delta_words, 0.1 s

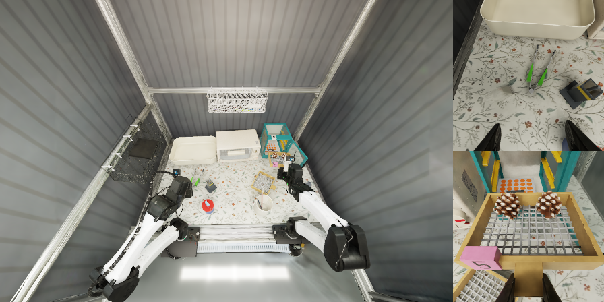R 354 729 450, 10 53 84, 99 -2 -10, 26. L -239 674 306, -13 71 69, 98 0 18, 61. Camera 882, -1 77 63, 100 1 0

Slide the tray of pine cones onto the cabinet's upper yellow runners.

R left 3 up 37 away 13 tipaway 7 ccw 1 close 26 L close 1
